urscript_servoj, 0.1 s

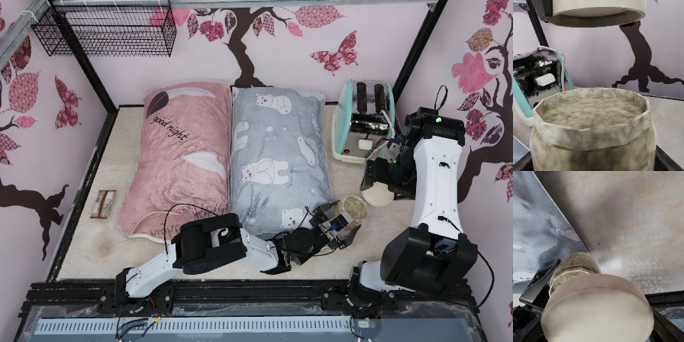R joints -18 78 83 -94 -10 -3, 206 -342 216, 8 16 -98, -25 -95 -17, 81. L joints -77 139 76 65 -24 13, 192 -282 108, 59 -81 5, -78 -58 -22, 82. Camera -175 -39 869, 57 1 -82, -1 -100 -2
servoj([-0.3102, 1.3672, 1.4441, -1.6386, -0.1685, -0.0598]) # right
rq_move(33) # right
servoj([-1.3521, 2.4309, 1.3348, 1.1399, -0.4181, 0.2305]) # left
rq_move(30) # left

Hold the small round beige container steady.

servoj([-0.4511, 1.5115, 1.4523, -1.5000, -0.0068, 0.0776]) # right
rq_move(143) # right
servoj([-1.3572, 2.4124, 1.3261, 1.2152, -0.4160, 0.2355]) # left
rq_move(142) # left
